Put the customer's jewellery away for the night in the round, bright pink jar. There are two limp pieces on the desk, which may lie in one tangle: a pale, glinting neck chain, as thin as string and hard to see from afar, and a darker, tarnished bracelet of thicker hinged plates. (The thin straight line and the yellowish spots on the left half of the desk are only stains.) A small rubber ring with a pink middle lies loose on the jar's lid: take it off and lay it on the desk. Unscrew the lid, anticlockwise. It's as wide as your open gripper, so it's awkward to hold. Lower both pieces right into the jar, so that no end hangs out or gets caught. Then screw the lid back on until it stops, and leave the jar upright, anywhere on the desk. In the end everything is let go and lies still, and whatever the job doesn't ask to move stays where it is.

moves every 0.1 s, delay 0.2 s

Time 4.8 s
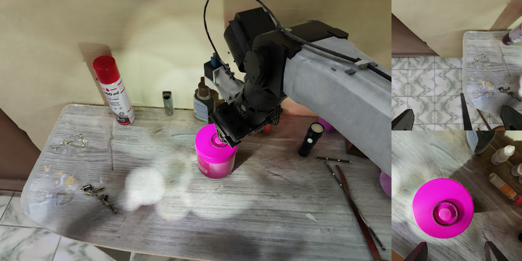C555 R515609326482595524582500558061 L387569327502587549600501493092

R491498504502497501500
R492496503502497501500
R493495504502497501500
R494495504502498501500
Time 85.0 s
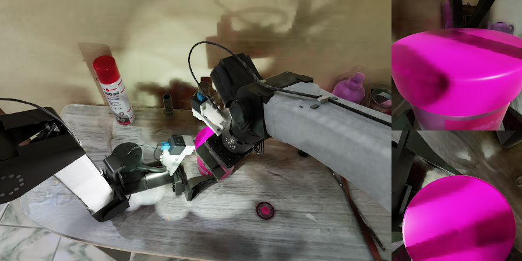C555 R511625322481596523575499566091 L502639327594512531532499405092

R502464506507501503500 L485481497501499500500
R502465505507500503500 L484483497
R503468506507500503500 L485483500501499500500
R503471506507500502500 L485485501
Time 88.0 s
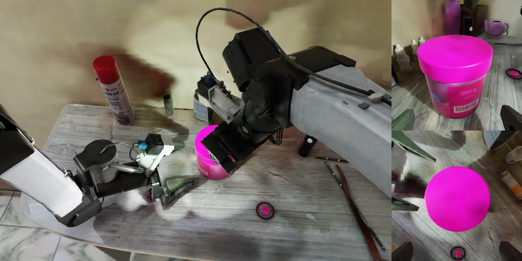C555 R513611320479594526575498566091 L492632323593517532533498406092

done
